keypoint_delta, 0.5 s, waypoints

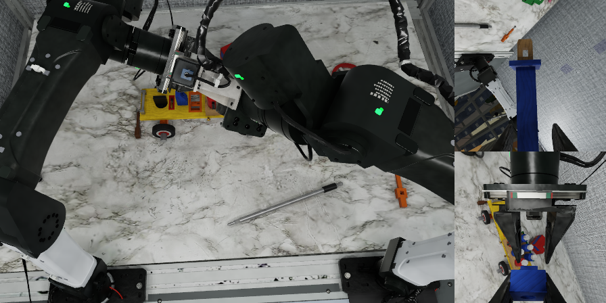R -7 435 287, -47 61 64, 32 -55 77, 28. L -21 478 332, 91 41 -9, 33 -58 75, 37. Camera 790, -1 93 38, 100 1 0

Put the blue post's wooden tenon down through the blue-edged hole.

R500500500509484522491515479 L490499499502494499499497491
